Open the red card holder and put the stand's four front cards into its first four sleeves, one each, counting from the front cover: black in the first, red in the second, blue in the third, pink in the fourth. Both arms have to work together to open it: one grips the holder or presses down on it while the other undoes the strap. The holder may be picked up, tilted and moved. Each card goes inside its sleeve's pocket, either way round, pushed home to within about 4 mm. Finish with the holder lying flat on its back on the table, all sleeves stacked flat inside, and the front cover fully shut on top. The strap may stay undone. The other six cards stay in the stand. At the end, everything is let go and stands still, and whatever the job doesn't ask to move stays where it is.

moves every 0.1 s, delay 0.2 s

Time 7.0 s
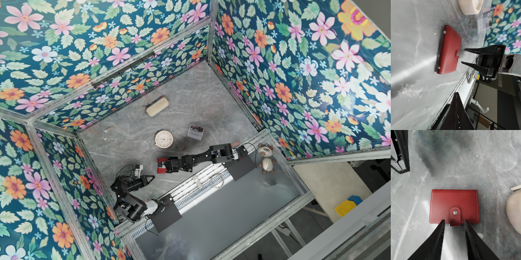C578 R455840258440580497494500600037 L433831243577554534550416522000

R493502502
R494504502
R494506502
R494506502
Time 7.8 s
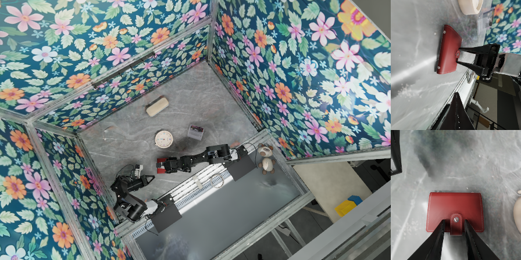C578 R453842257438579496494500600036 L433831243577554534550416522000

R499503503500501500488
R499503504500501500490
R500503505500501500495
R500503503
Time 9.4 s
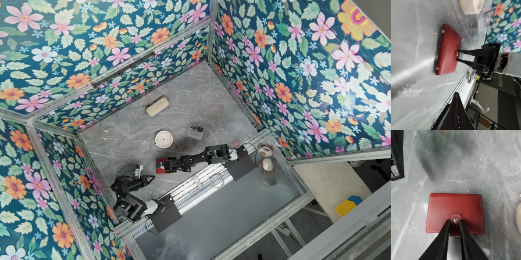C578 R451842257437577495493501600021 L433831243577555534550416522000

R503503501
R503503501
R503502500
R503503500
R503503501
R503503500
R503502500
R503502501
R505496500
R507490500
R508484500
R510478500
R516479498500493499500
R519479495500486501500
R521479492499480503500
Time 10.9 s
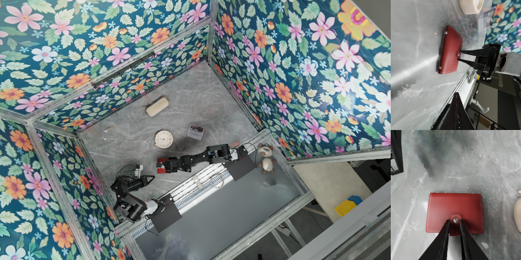C578 R454842257440580496493500600021 L433831243577555534550416522000

R521479488498476504500
R519479485498473505500
R519479483497472506500
R512483484497478506500
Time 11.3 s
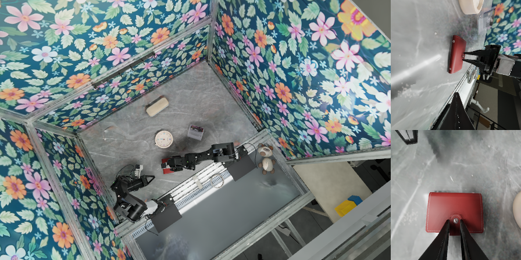C578 R463842258444582488478499598021 L433831243577555534550416522000

R505487485496485506500
R500491487496491506500
R499495489497494506500
R499496489497495505500 L513504507
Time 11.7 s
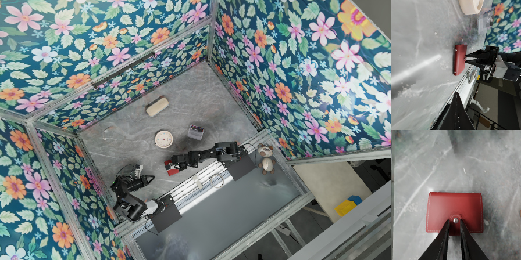C578 R469842258446581479462499593021 L433831243577555534550416522000

R499497490497495503500 L524508512
R499498490497496502500 L530510516
R500498490497496501500 L517504517503496501500
R500499490497496501500 L509502520504493501500
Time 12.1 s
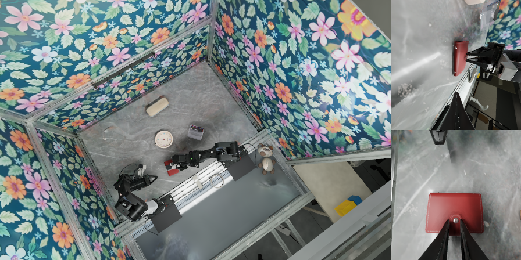C578 R469842258443579478461498592021 L439834243578555529550416522000

R500499490497496501500 L508501520504493500500
R500500490497496501500 L510501519504495500500
R500500490498496501500 L510499518504496500500
R500501490498496500500 L506498518505495500500
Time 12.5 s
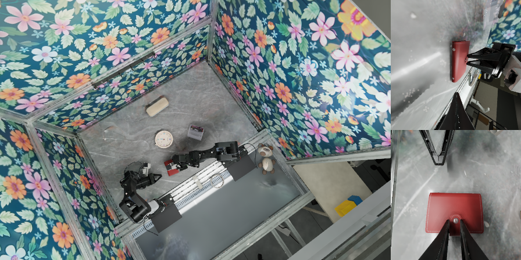C578 R469842258443579477461498592021 L444836245577556529551417523000

R500501490498496500500 L505497516505495499500
R500501490498496500500 L505497515505495499500
R500501490498496500500 L505496515505496499500
R500502490498497500500 L506496514505497499500
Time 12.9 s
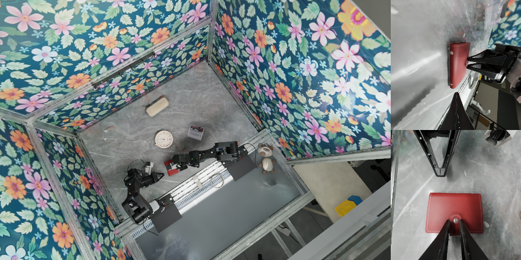C578 R469842258443579477461498592021 L448838247577557530552418524000

R500502491498497500500 L504494514505497499500
R500502492498497500500 L502494512505497499500
R501502492498497500500 L499493511505497499500
R501502492498498499500 L499492510505497499500
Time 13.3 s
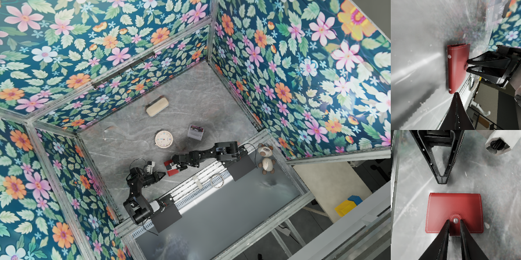C578 R468842257443578477460498592021 L450839248576557530552418524000

R501502493 L499492509505498498500
R502502493 L500492509505498498500
R501501493 L500493507504499499500
R502501494 L500495505503499499500
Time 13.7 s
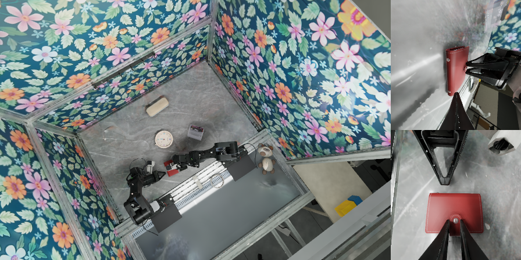C578 R468842257442578476459498591021 L450839249576557532551418524000

R502501495 L499497503
R502501496 L499499502
R502501496
R502501496
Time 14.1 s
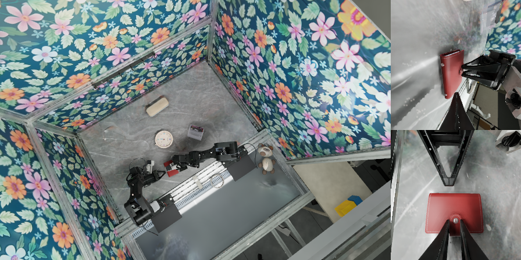C578 R468842257442578475459498591021 L450837251576555534550416522000

R502501496
R502501497
R502501497
R502501497
R502501497
R502501497
R502501497
R502501497
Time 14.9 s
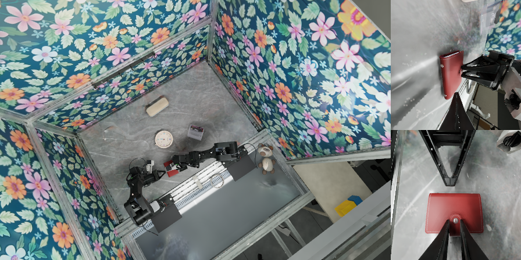C578 R468842256442578475459498591021 L449837251576554535550416522000

R502501497
R502501497 L511505508500501501504
R502501497 L519509514
R502501497 L524512517
R502501497 L519511516500498499500
R502501498 L510510514501496499500
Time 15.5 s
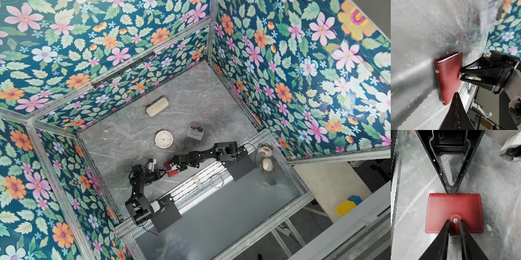C578 R468842256442578475459498591021 L453839253577555532551417520000

R502501499 L505511512501496499500
R502501499 L503511506500497499500
R502501499 L503508503
R502501499 L502505501
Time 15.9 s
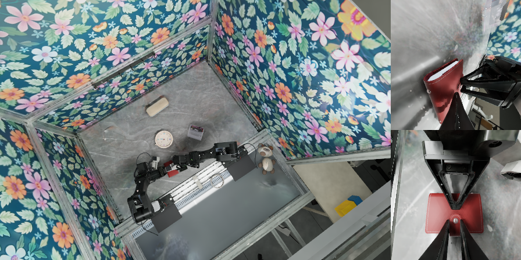C578 R468842256442578475458499591021 L457842257577555532551417521000

R502501499 L501506499
R502501499 L501506498
R502501499 L501506497
R501500500498500501500 L501506497
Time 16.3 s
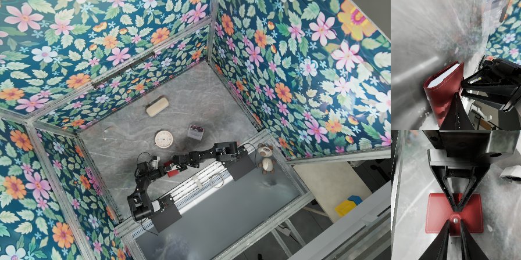C578 R468842256442578475458499591021 L458843258577554533550416521000

R500498501497500504500 L500506497
R499497502496500506500 L500506497
R498496502495501508500 L500506497
R498495502495500509500 L500506497
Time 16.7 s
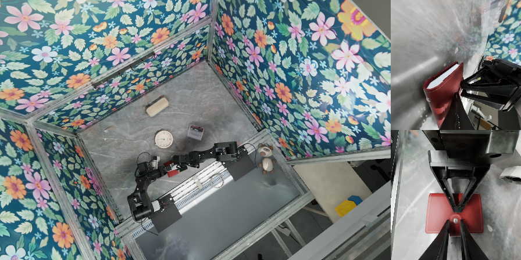C578 R468842256442577475458499591021 L458843258578553534549415520000

R498494502495501509500 L500506497
R498492502495500510500 L499506497498499502500
R498492502495500510500 L499505496498500502500
R498490502495500510500 L499505496498500502500
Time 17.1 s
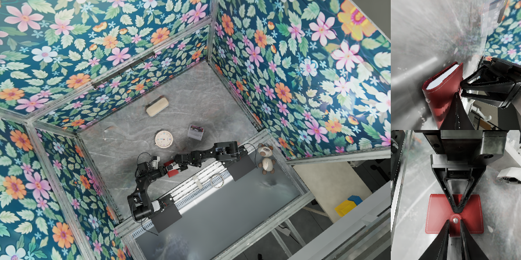C578 R468843256437573472459499591021 L458843258578552535548415520000

R498489502495500511500 L499505497498500503500
R498488502495500511500 L499505497498500503500
R497487502495500511500 L499505497498500503500
R497487502496500509500 L499505497498500502500
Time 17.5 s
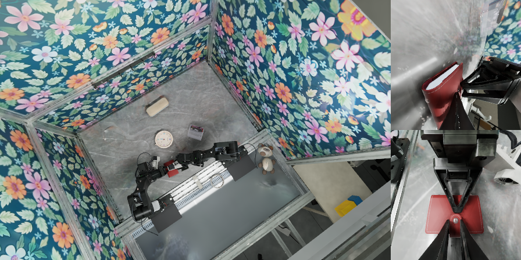C578 R469843256432567470459499591021 L458843258578552535548415520000

R496487502496500507500 L499504497498500502500
R496488502497500506500 L499504497498500502500
R496488502497500506500 L499504497498500502500
R496488502497500505500 L499504497498500502500
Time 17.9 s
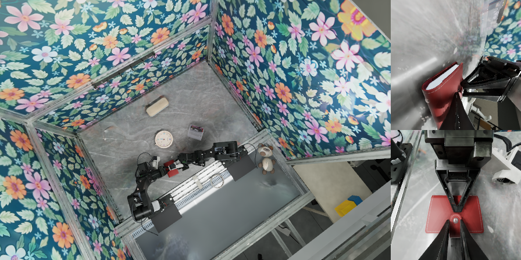C578 R469843256430564469459499591021 L458843258578552535548415519000

R496488501498500505500 L499504497498500502500
R496489501498500504500 L499504497498500502500
R496490501498500504500 L498504497498500502500
R496490501499501503500 L499504497498500502500
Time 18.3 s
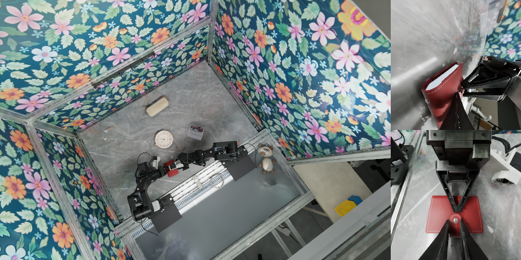C578 R469842256429562468458500591021 L458843258578552535548414519000

R496490501499501503500 L498504497498500502500
R496491501500501503500 L498505497498500502500
R496491501 L498505497498500502500
R496492501 L498504497498500502500
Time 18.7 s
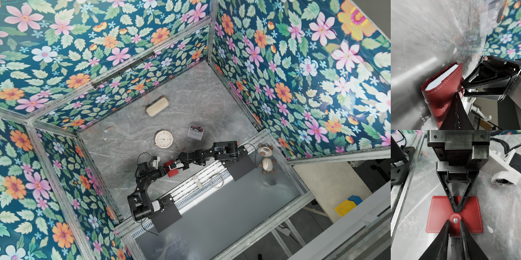C578 R469842256429562467458500591021 L458843258578552535548414519000

R496493501 L498504497498500502500
R497494501 L498504497498500502500
R497494501 L498504497498500502500
R497494501 L498504497498500502500
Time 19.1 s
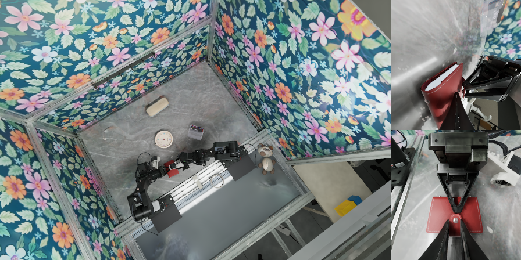C578 R469842256428561467458500591021 L458843258578552535548414519000

R496495501 L498504497498500502500
R496495501 L498504497498500502500
R496495501 L498504497498499502500
R496495501 L498505497497499502500
R496495501 L498505497497499502500
R496495501 L498504497498500502500
R496495501 L498504498498499502500
R496495501 L498504498498499502500
R497496501 L498505497497499502500
R497496501 L498505497497500502500
R497496501 L498505498498499502500
R497496501 L498505498498499502500
R497497501 L498505498498500502500
R497497501 L498505498498500503500
R497497501 L498505498497500503500
R497497501 L498505497497499503500
R497497501 L498505498498499503500
R497497501 L498505498498500503500
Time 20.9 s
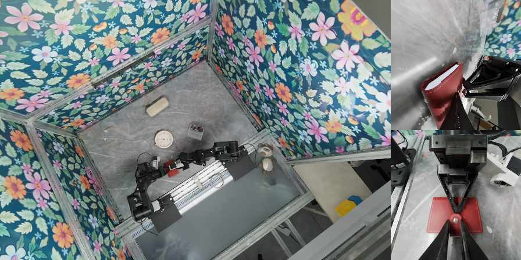C578 R469841256428561467458500591021 L458842258578551535548414519000

R497497501 L498505497498500503500
R497498501 L498505497497499503500
R497498501 L498505498498499503500
R498498501 L498505498498499503500
R498498501 L498505498498500503500
R498498501 L498505497497500503500
R498498501 L498505498497499503500
R503497503 L498505498498500502500
R508495505 L498505498498500503500
R512497507 L498505498498500503500
R515502506 L498506497497500503500
R513506505500499499514 L497507497497499504500
R511508504501499498512 L497508497497499505500
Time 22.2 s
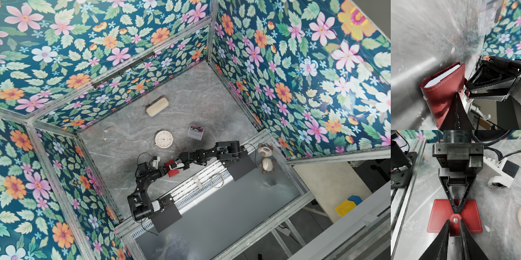C578 R470839256427559467459500591021 L458842258579550535546413518000

R511511504501499497508 L498506498497499503500
R518527501502498490500 L498504498498500502500
R522539500502497485500 L498504498498500502500
R524543500502497483500 L498504498498500502500
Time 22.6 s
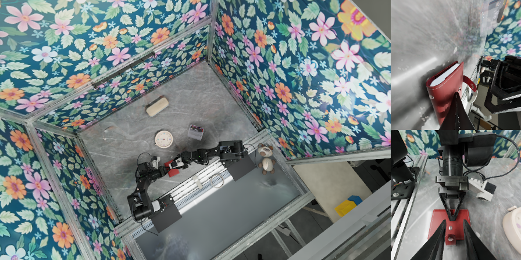C578 R467831258419549467461496592032 L458843258578552535548414519000

R524542500502497484500 L499504498498500502500
R523540500502498484500 L499504498498500502500
R522519501504498482500 L499504498498500502500
R518493502505499481500 L498504498498500502500
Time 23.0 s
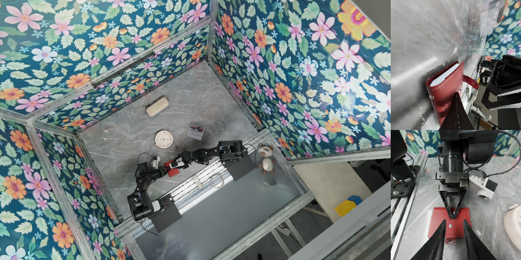C578 R468834258421551467460497592032 L458843258578552535548414519000

R510482502497511479495 L498504498498500502500
R501478501490524479495 L499504498498500502500
R502495502484536474491 L499504498498500502500
R507508502480542468494 L499504498498500502500
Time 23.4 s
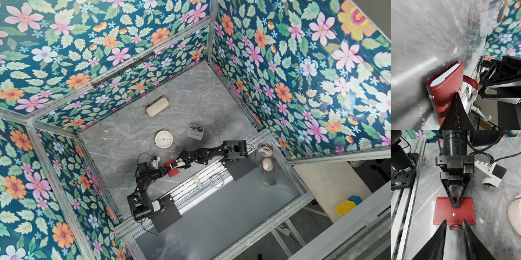C578 R472832258429563469462503592029 L458843258578552535548414519000

R505507506479546468491 L499504498
R503505507479548469494 L498504498498500502500
R504506507479549469491 L499504498498500502500
R507507506479549468494 L499504498498500502500
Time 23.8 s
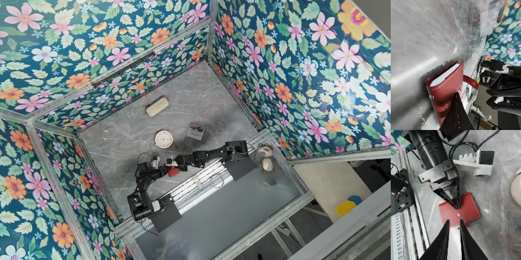C578 R469829255437575478498527596018 L458843258578552535548414519000

R509506506480549468493 L499504498498500502500
R510505505480548468500 L498504498498500502500
R512504503480547468495 L498504498498500502500
R514504502480547468495 L499504498498500502500
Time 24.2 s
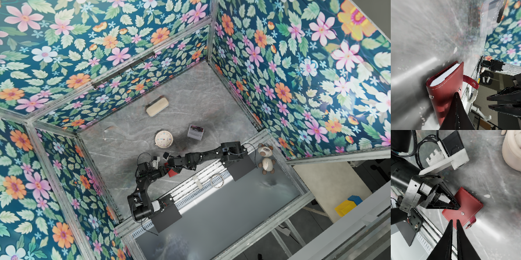C578 R464827255451585483546542578007 L458843258578552535548414519000

R513515501486535475500 L499504498498500502500
R511526500492522482500 L499504498498500502500
R512528501497512487500 L499504498498500502500
R510523502500507492500 L498504498498500502500
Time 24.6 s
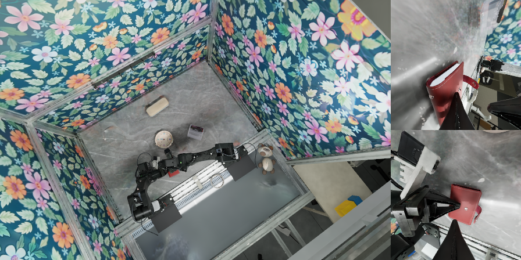C578 R461828254465592483580539547000 L458843258578552535548414519000

R509516503501504495504 L498504498498500502500
R508515504501503496500 L499504498498500502500
R507511504501502497500 L499504498498500502500
R506509503502502496500 L498504498498500502500
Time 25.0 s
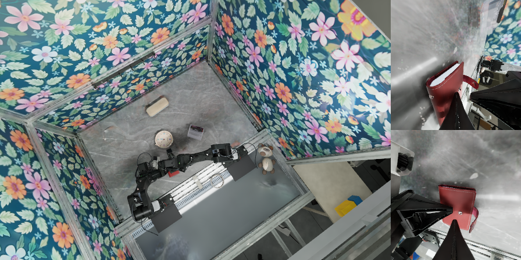C578 R462834254470594483585535540000 L458843258578552535548414519000

R507507503502502496500 L499504498498500502500
R507506503502501496500 L499504498498500502500
R507505504502501496500 L498504498498500502500
R507505503502501496500 L498504498498500502500
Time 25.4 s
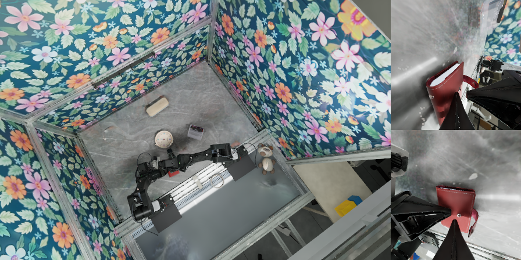C578 R462835254469594483585535540000 L458843258578552535548414519000

R507505503502501496500 L499504498498500502500
R507504503502501497500 L499504498498500502500
R505502502 L498504498498500502500
R503501502 L498504498498500502500
R502501502 L499504498498500502500
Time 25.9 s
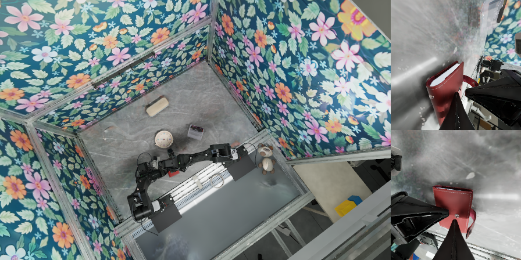C578 R463836254471594483586533539000 L458843258578552535548414519000

R501500502 L499504498498500502500
L498504498498500502500
L498504498498500502500
L499504498498500502500
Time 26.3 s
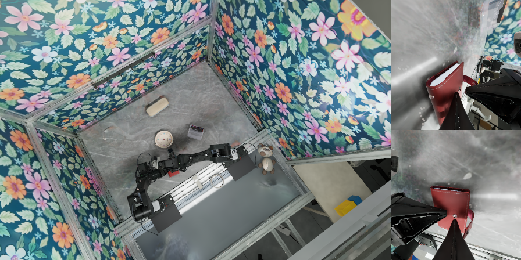C578 R464837255472595484586532539000 L458843258578552535548414519000

L499504498498500502500
R511502505497499506500 L499504498498500502500
R522504510495498511500 L499504498498500502500
R526504511491497518500 L498504498498500502500
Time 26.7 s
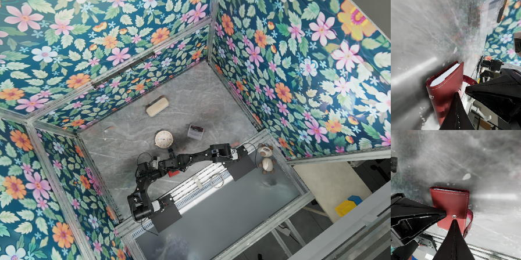C578 R464837255472595485586532539000 L458843258578552535548414519000

R514496509489497526500 L498504498498500502500
R501495504487496531500 L498504498498500502500
R497496501487496532500 L498504498498500502500
R496498500490496526500 L498504498498500502500
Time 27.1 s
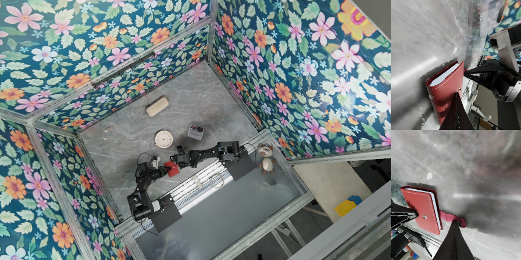C578 R476843260461590479582544536000 L458843258578552535548414519000

R496499500493497520500 L498504498498500502500
R497501500495498515500 L496490495497499505500
R499504500496498512500 L494476492496498507500
R499504500497498509500 L494474492496497507500
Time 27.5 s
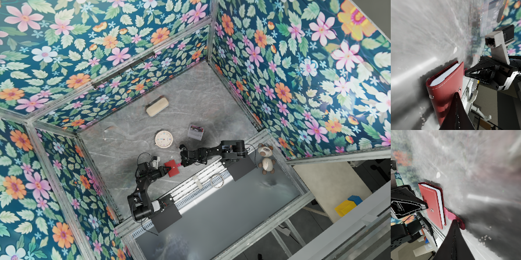C578 R477842261440574469568567530000 L458843258578552535548415520000

R493498497497499508520 L484481491498498502500
R488493494496499508520 L476489493501499497500
R486491493496499508514 L472493494504500494500
R487495492496499508511 L484497499507502494500
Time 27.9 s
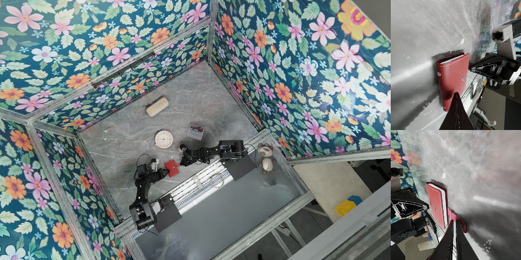C578 R476841261433566466559576528012 L454842252570564531558424528000

R485494492496499509511 L495498505510503494500
R485495492496499509506 L500500511512502495500
R489496492497498507500 L500496515512501495500
R493496493498498505500 L501494516512500495500
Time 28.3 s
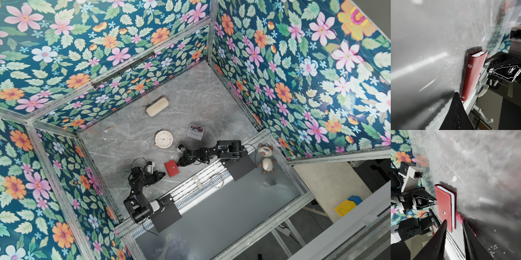C578 R473840260428560464554580525029 L448847248571565527557425532000

R495497494499498503500 L502496516510499497500
R493497493499498503500 L501497516510498498500
R491497492499498503500 L501498516509498499500
R489497491499498503500 L500498515508498499500
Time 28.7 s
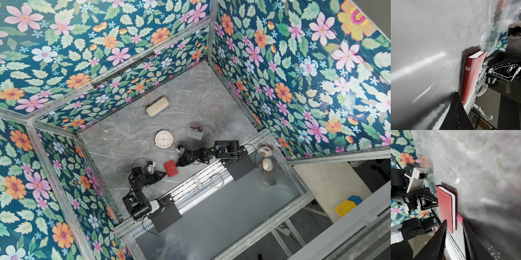C578 R471840260426557464552582523030 L449847248573562529555421529000

R487497491500498502500 L499498514506499500500
R486498490500498502500 L498498513506499500500
R486498490 L498498512506499500500
R490498492 L498498512506499500500
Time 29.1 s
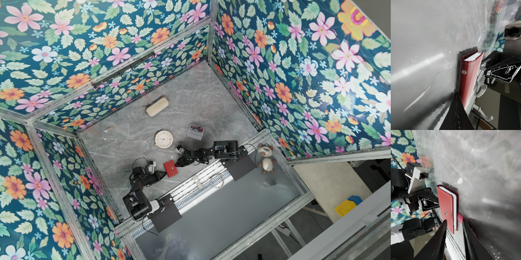C578 R470840259426556464551583523030 L450847249574560530554420527000

R492498493 L497498511505498500500
R494498494 L497498511505499500500
R494498494 L497498511505499500500
R494498494 L497498511505499500500
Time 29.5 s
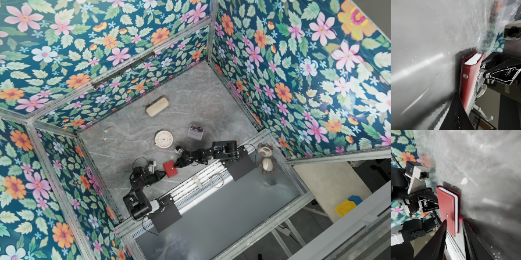C578 R468840258426556463551583523030 L450847249574560530554420527000

R494498494 L497498512506499500500
R495499495 L497498511505499500500
R497499497 L497498512505499500500
R499499499 L497498511505499501500
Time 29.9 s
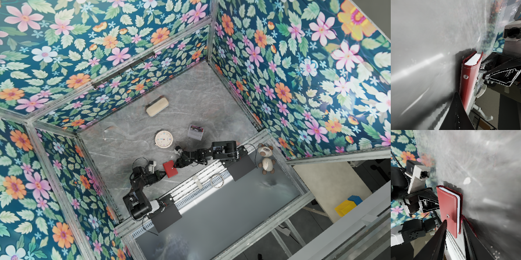C578 R467840257426556463551583523030 L450847249574560531553420527000

R499498499 L497498511505499501500
R499498499 L496498511506499501500
R499498499 L496498511506499501500
L497498511506499501500
L496498511505499501500
L497498511505499501500
L497498511505499501500
L496498511505499501500
L496498511506499501500
L496498511506499501500
L496498511505499501500
L496498511505499501500
R501498502499500502500 L496497510505499501500
R502498502499500503500 L495497509505499501500
R504497503498500504500 L494497508505499501500
R506497503498499505500 L493497507505499501500
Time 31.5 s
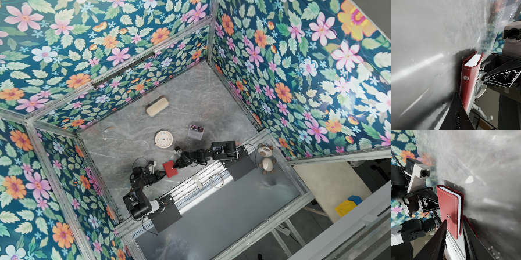C578 R467839257426556463550583524030 L451847250574559531553420527000

R507497504497499505500 L493496506505499501500
R506496504497500506500 L493496505505499500500
R504496504498500505500 L493496505504498500500
R503496503498500504500 L494496505504498500500
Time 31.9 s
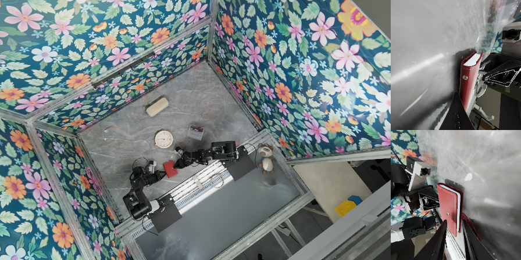C578 R468839257425553461548585523030 L450847249574560531554420525000

R502496502498500503500 L495496506503498500500
R502497503 L495496506503498500500
R503498503 L495496506503498500500
R503499503 L495496506503498500500
